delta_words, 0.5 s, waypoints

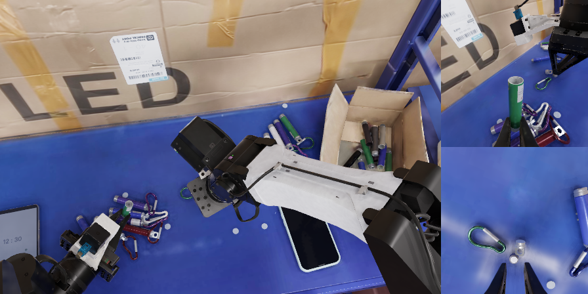R -11 721 298, -16 95 27, 86 0 51, 21. L -168 680 233, 51 16 85, 79 29 -53, 12. Camera 748, 0 88 48, 100 0 0

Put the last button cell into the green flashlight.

R right 3 down 25 near 5 tipnear 3 tipright 3 L right 0 tipaway 0 close 12
